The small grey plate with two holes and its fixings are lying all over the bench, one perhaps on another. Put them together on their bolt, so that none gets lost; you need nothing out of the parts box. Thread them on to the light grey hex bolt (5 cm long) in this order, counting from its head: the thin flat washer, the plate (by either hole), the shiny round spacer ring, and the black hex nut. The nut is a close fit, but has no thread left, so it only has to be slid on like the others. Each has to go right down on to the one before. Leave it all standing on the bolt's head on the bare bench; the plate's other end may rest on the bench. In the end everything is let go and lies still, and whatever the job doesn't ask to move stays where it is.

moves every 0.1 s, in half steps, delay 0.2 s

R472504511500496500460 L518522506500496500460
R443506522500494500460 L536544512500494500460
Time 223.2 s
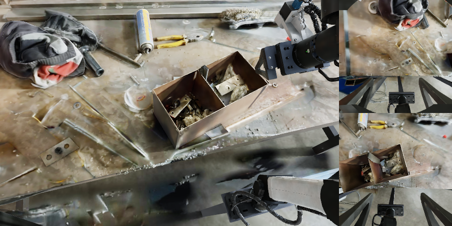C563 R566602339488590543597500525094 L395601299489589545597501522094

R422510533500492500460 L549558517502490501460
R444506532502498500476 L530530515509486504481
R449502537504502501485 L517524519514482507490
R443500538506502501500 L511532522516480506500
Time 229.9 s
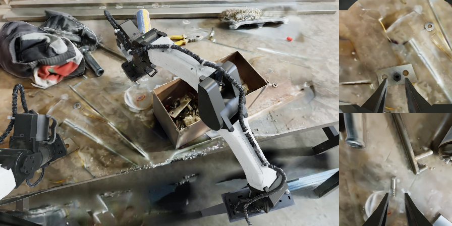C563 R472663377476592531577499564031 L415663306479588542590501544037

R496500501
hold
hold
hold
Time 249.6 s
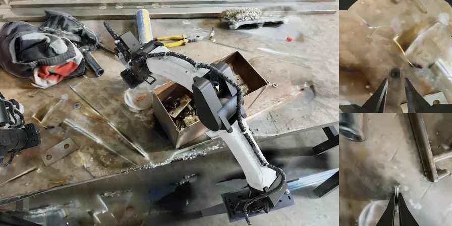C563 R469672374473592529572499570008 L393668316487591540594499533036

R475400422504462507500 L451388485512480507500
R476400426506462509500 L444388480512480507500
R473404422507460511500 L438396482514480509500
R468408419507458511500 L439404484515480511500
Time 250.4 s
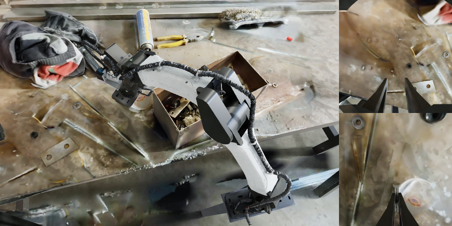C563 R463666349469594513541500591008 L380647310480590539588499548036

R468420425506462515500 L468468522517498512500
R469424421506460515500 L470474528515498513500
R470426427506462515500 L472478531517500512500
R467428423506460515500 L472476531517500512500
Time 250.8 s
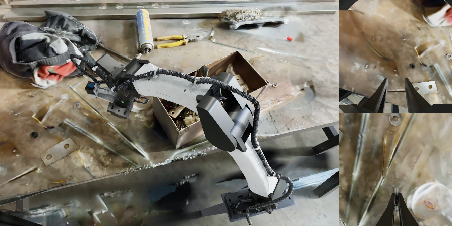C563 R459665337467594506523502597008 L378647308479590538586499551036

R467430422504460516500 L474474529517500512500
R470430427504464516500 L475472526517500512500
R470436427504464516500 L475474526515500513500
R471440431504466516500 L475474526515500513500
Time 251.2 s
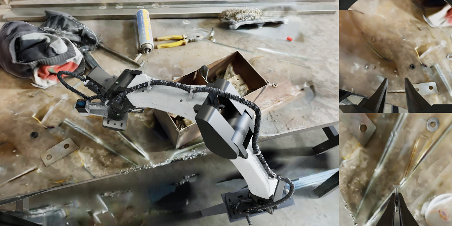C563 R455665324466594499503502600008 L378647309479590538586499551036

R473442439504468516500 L475474526515500513500
R475440457502476516500 L475474526515500513500
R476446469502480516500 L475474526515500513500
R476452479502484516500 L477474524515500511500
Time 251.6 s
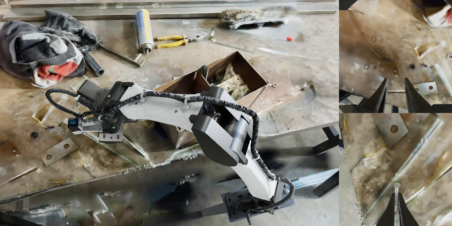C563 R453666313467594493487503599008 L378647309479590538586499551036

R475458483502488516500 L482478519513500509500
R475462483501488514500 L487482513510500508500
R475468483501490514500 L491484513508500506500
R478470487501492512500 L492486510507500504500
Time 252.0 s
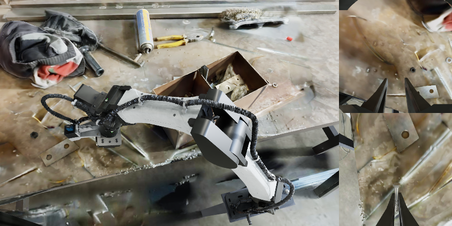C563 R451666310466593491480502598008 L376646311477588541586499551036

R479476491500494510500 L494488508505500505500
R480482494500496510500 L494488508505500505500
R479486497500498508500 L494488508505500505500
R481486498498498509500 L494488508505500505500
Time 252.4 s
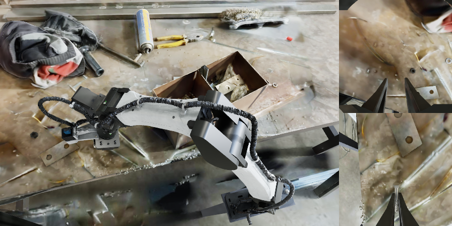C563 R450666309464593490477501597008 L376646311476588542586499551036

R485486497498498507500 L494488508505500505500
R485480497498498509500 L494488508505500503500
R483476498500498508500 L495490505
R483476498500498508500 L497492503
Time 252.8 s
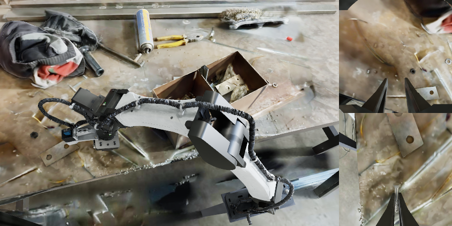C563 R449667309464593490476501597008 L375645311476587543586499551036

R485476497500498508500 L497492503
R485476497500498508500 L497492503
R485476497500498508500 L497492503
R485476497500498508500 L496492501
R485476497500498508500 L498492500
R487476497500498508500 L499492502
R487478499499498506500 L499492502
R488478501499500506500 L499492502
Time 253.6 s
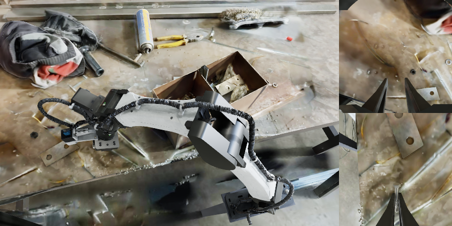C563 R449667308464593490476501597008 L375645312475587543586499551036

R490478502 L499492502
R490478502 L499492502
R491480504 L499492502
R491480504 L499492502
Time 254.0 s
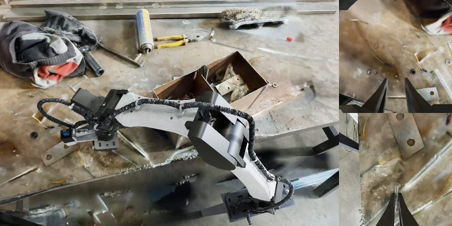C563 R448667308463592489475502597008 L375645312475587543586499551036

R491480504 L499492502
R491480504 L499492502
R491480504 L501492504
R491480504 L501492504
R493482504 L501492504
R495486503 L501492504
R499490502 L501492504
R499490502 L501494504
R500498502 L500494502
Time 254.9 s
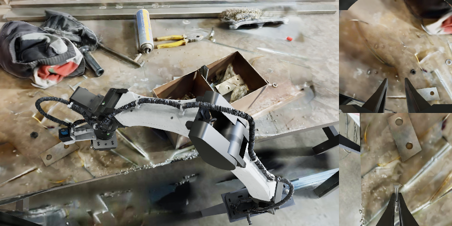C563 R447665308462592489475501597008 L375645312475587543586499551036

R500504502
R500506502
R502512501
R504520501
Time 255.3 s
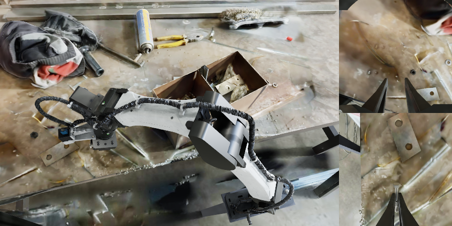C563 R447665308461591489475501597008 L374645312475587543586499551036

R506522499
R510530498
R514538497
R516540496499500494500
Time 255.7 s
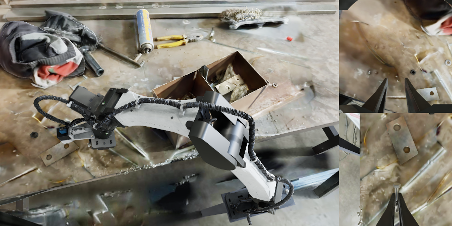C563 R445665309459591490475499597008 L374644312475586544586499551036

R516542496499500494500
R514542497499500494500
R514542497498500492500
R514542497498500492500
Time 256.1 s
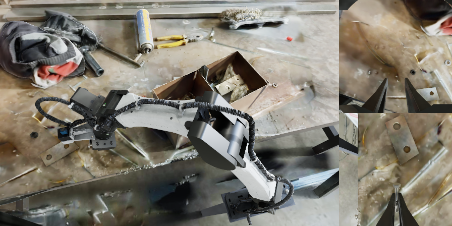C563 R445666309458590490475499597008 L374644312475586544586499551036

R516546496496500493500
R516546496496500493500
R518546496496500491500
R518544496498500490500
